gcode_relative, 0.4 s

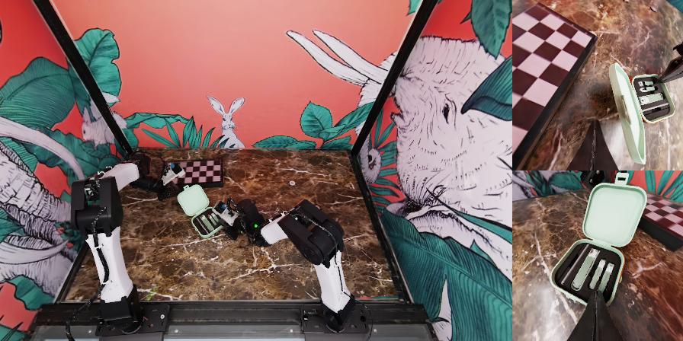R 321 69 31, 36 76 -54, 90 -43 -1, 0. L 439 243 56, 15 -69 -71, -85 -46 26, 0. Camera -105 -49 869, 64 -2 -77, -1 -100 2

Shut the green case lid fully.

T1 G91 G1 X-1.0 Y-0.3 Z-8.0 A-0.8 B0.7 C0.1 S0.0
